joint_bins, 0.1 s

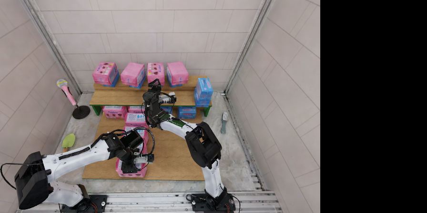R joints 40 117 87 29 51 91, 516 -46 281, 98 -20 -1, 1 0 100, 92. L joints -52 84 58 -53 9 38, 152 64 91, -1 -24 -97, 100 -3 -1, 66. Camera -105 -59 860, 64 0 -77, -1 -100 -1

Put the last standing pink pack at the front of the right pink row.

128 128 128 129 128 128 255 128 128 128 128 128 128 71
